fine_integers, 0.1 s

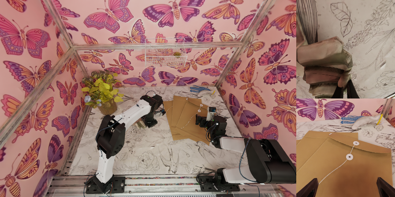R 377 -319 76, 90 -6 -43, -8 -100 -4, 95. L 311 70 89, 0 3 -100, -86 -51 -2, 8. Camera -51 66 800, 64 0 -77, -1 -100 -1
37677,-31921,7619,26380,-1352,16761,9460,31096,7020,8862,-27071,15404,222,845

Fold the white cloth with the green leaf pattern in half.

37681,-31920,7627,26378,-1353,16765,9460,28100,6195,11208,-27457,14764,27,0
